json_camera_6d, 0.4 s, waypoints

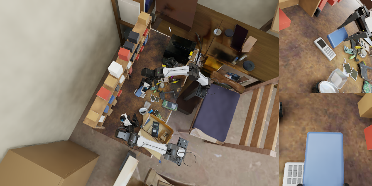R 17 -31 1256, -53 64 55, -83 -54 -17, 44. L -58 174 1104, 6 -74 67, 86 -31 -41, 52. Camera 1325, 0 -24 -97
{"right": {"position": [0.017, -0.031, 1.256], "rotation": [-0.191, 0.546, -0.816, -0.826, -0.539, -0.167], "gripper": 0.044}, "left": {"position": [-0.058, 0.174, 1.104], "rotation": [-0.512, -0.602, -0.614, 0.857, -0.311, -0.410], "gripper": 0.052}}

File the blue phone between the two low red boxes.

{"right": {"position": [0.018, -0.046, 1.185], "rotation": [0.158, 0.623, -0.766, -0.745, -0.434, -0.506], "gripper": 0.000}, "left": {"position": [-0.042, 0.138, 1.115], "rotation": [-0.506, -0.615, -0.605, 0.847, -0.221, -0.484], "gripper": 0.052}}
